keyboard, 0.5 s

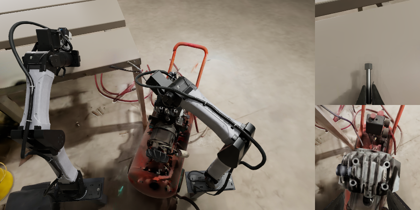R 49 643 454, 3 85 53, 99 3 -12, 57. L -367 531 613, -1 62 78, 100 1 0, 6. Camera 1363, 0 83 56, 100 0 0

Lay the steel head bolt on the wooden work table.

L> x6
